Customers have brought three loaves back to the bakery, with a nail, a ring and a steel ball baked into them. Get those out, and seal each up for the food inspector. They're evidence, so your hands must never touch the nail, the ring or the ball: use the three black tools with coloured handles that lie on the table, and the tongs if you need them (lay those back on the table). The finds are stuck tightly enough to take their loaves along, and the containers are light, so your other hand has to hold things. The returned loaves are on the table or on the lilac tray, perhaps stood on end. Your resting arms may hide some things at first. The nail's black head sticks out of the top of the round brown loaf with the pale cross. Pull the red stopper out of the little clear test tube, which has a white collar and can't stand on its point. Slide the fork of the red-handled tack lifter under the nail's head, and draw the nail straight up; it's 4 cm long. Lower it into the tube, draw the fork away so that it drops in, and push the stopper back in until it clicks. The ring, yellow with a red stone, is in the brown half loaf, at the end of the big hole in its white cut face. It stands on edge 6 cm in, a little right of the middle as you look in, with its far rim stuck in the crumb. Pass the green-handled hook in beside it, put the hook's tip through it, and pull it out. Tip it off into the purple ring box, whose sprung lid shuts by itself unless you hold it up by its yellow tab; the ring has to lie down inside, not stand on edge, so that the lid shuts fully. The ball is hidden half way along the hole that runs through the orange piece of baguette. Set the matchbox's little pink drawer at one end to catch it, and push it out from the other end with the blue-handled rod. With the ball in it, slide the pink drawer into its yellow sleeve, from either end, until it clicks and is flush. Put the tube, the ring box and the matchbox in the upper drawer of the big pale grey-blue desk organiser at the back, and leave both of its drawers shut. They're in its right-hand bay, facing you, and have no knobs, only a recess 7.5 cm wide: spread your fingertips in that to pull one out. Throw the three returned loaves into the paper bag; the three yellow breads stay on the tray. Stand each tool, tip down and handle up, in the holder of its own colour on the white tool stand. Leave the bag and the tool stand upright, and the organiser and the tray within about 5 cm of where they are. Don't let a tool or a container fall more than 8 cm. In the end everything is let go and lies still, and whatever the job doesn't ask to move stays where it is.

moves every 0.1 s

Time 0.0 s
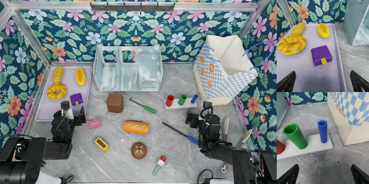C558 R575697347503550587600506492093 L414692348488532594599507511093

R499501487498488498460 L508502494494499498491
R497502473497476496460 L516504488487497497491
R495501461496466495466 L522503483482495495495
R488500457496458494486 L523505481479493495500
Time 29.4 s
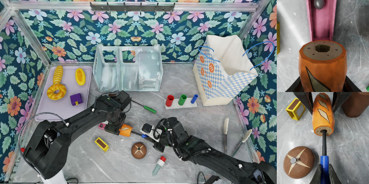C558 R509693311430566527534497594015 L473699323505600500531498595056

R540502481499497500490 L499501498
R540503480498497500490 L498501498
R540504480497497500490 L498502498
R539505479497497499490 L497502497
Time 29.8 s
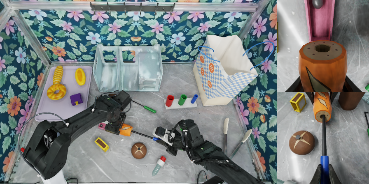C558 R520692308429565528534497594015 L473699323506600501531497595056

R537505480497497498490 L498502497
R535504481497497498490 L497502496
R533495488498496494490 L497502496
R530487494498495490490 L497502497
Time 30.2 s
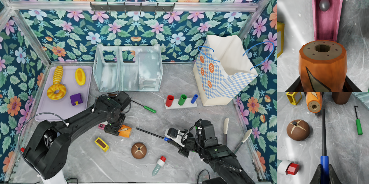C558 R534688308433567533537491593015 L472699322504600498530501595056

R523471500498491484490 L502500503
R522463505497490479490 L505500506502501498490
R524461509496491474490 L505489506502503498490
R528464510495493471490 L506479506502506498490
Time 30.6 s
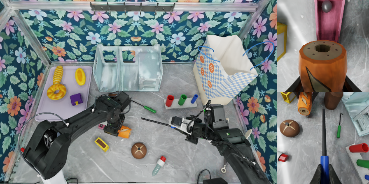C558 R538671316441572536529477593015 L471699321503600497532501595056

R531467509494495469490 L509475506502514498490
R532468510493496467490 L511475506503521498490
R533467511493496467490 L511483504502530499490
R533467512493496466490 L512490503502538500490
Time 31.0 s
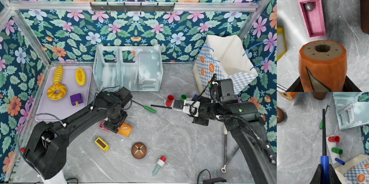C558 R547649329465583542516461591015 L474692323504600499550498586056

R535474513493495464490 L514495503502544500490
R536481515491494462490 L515500504502546501490
R540496520489493458490 L515501505502548501490
R543505525487492454490 L515500506503548501490
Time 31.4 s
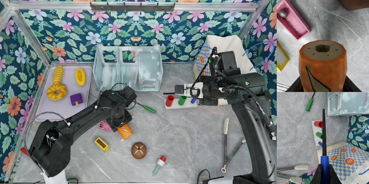C558 R555636341492588546498454589015 L477692324503600498582498557056

R545515528486491451490 L516499507503549500490
R547517531485490449490 L516499507503549500490
R547516531486490449490 L516501507503549500490
R547513532487490449490 L516502507503549501490
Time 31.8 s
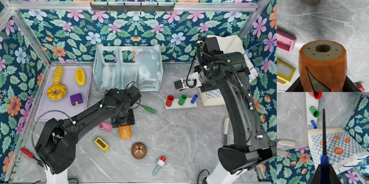C558 R565638355526586543473464589015 L481692325503600498599498513056

R540515524488492456490 L516503507503549501490
R534516519489493463490 L517504508503549500490
R524520511491495473490 L517505508503549500490
R516526505492497481490 L516505509503549500490
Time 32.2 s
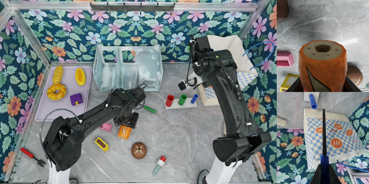C558 R572641363547577542458477588015 L485693325501600498594498467056

R511525500492498487490 L517505509503549500490
R508514497494499490490 L518505509503550500490
R507503495496500492490 L518505509503549499490
R508502492495500493490 L519505508503549499490
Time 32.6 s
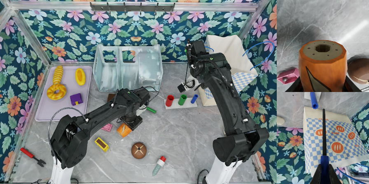C558 R573645365550576542456480588015 L488695327500600498569499428056

R507503491494500493490 L517507508503545499490
R507504491494500493490 L517509508503541499490
R506504491495500494490 L515514508503531499490
R505505491495500495490 L514518509503523498490
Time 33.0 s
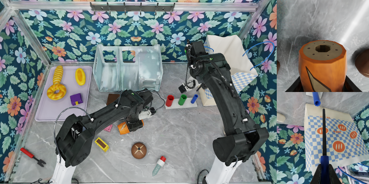C558 R574646364553574540456484588015 L490698327498600498538499408056

R503504493496500497490 L512522509503514498490
R501500495 L511526508503508497490
R500498497 L509522505502505498490
R500498499 L509516505502503498490
